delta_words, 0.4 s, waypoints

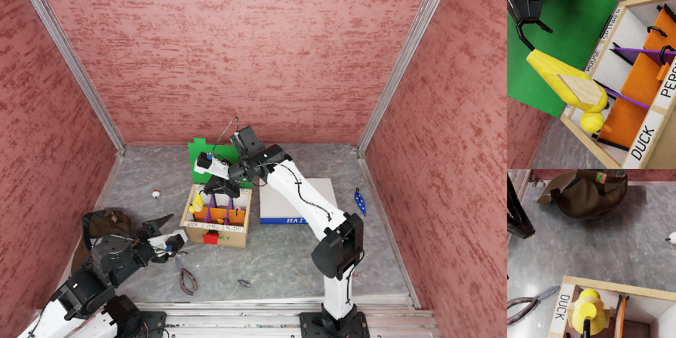R -126 602 415, -82 56 -8, -9 2 100, 3. L -217 657 325, 51 33 79, 39 73 -56, 59. Camera 892, 1 77 63, 100 -1 0

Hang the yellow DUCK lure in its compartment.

R left 9 down 81 tipaway 1 ccw 1 tipright 3 close 3 L right 0 tipaway 0 open 1
